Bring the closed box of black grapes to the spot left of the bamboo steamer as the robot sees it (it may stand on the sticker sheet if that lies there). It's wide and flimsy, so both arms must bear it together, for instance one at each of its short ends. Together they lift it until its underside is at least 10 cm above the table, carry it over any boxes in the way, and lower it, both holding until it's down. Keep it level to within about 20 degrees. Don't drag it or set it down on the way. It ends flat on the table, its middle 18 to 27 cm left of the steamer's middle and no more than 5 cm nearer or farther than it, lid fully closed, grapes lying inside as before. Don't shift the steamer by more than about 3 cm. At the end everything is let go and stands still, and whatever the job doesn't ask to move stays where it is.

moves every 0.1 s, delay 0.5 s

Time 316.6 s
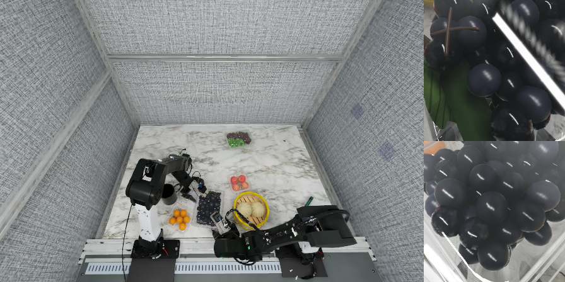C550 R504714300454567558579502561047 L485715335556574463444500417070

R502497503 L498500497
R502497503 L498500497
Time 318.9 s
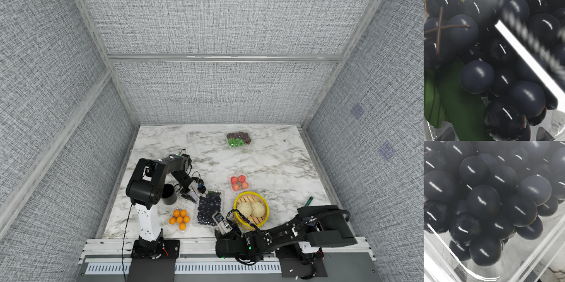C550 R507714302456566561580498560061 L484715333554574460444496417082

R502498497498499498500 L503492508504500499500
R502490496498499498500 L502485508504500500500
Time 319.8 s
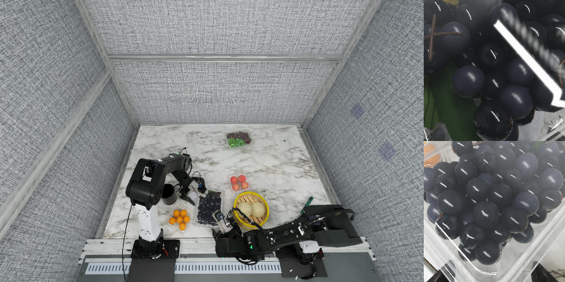C550 R507704299453565559579502561068 L483709337551578463442499418087

R515501500502501493500 L491488498501498507500
R511503501502501494500 L495491498501498504500
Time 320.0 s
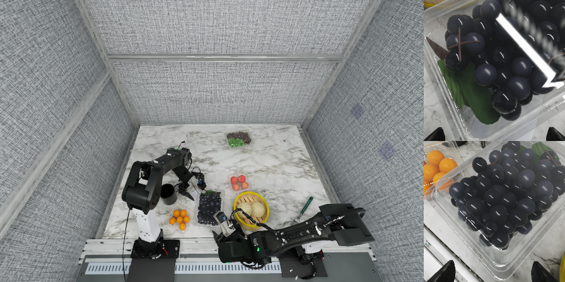C550 R507697296450564558579505562068 L482703339547582468442502419087

R507502501502500496500 L497491500501498502500
R505501500502500497500 L498490502
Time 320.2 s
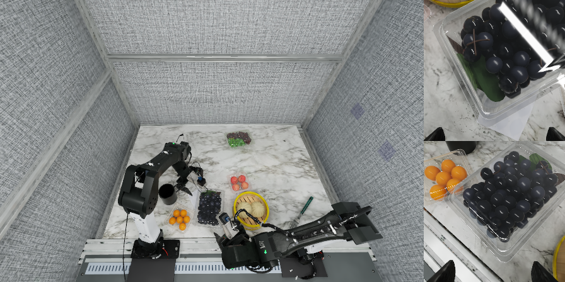C550 R510692294451565558579504561068 L479697341541586471442501418087

R504501500 L499490503502498500500
R503500500 L500491503503498500500
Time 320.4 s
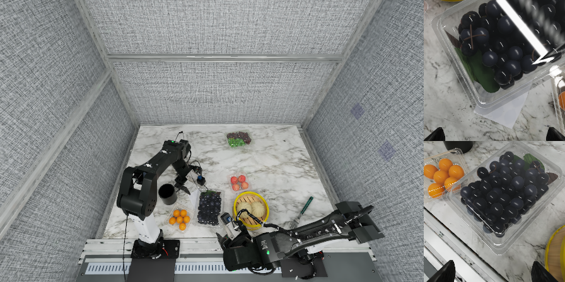C550 R511692294453566559580502561068 L478696340539587471442498418087

L500494502
L499497501
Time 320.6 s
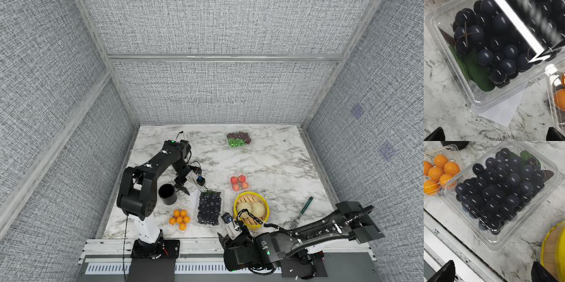C550 R512692294455567559580501560068 L478697340537588470442497418087

hold
hold
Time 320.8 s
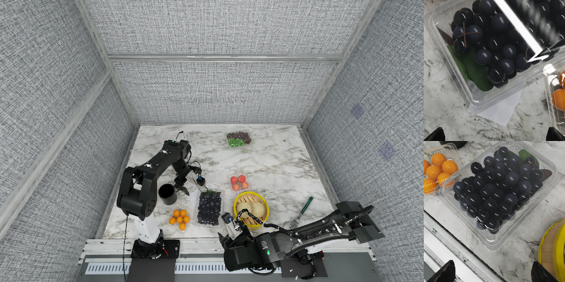C550 R513692294455567559580500560068 L478696340537588471443497418087

hold
hold
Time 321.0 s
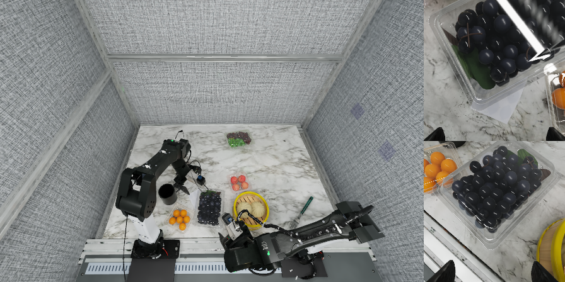C550 R513693294456567560580499560068 L478694340538589473444498417087

hold
hold
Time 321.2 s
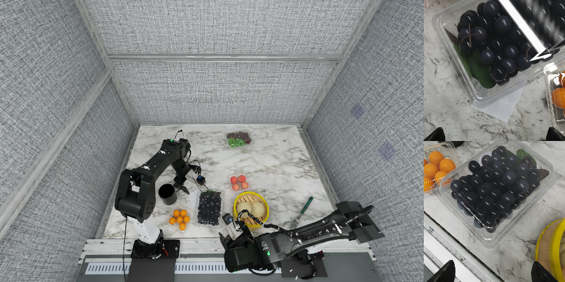C550 R513692294456567560580498560068 L478694340538589473444498417087

hold
hold
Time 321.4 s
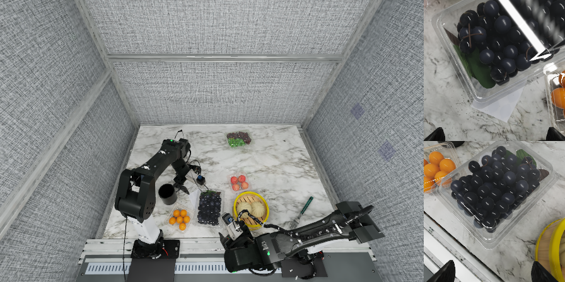C550 R513692294456567560580498560068 L478694340538589473444498417087

hold
hold
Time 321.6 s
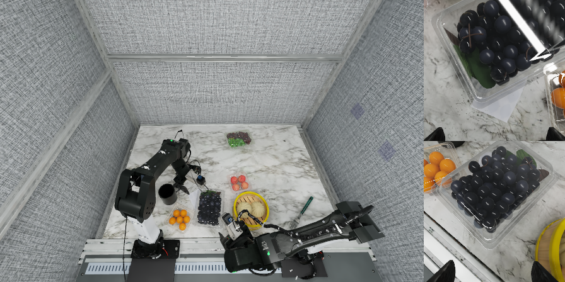C550 R513692294456567560580498560068 L478694340538589473444498417087

hold
hold
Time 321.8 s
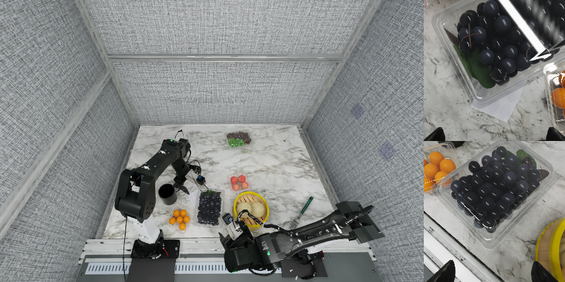C550 R513692294456567560580498560068 L478694340538589473444498417087

hold
hold
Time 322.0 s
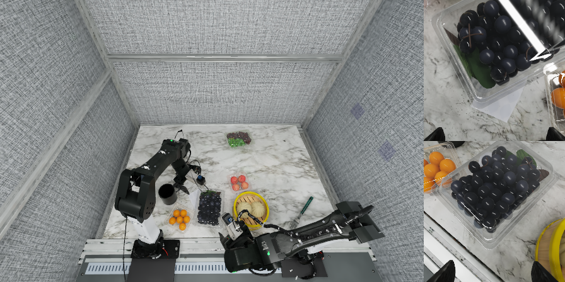C550 R513692294456567560580498560068 L478694340538589473444498417087

done
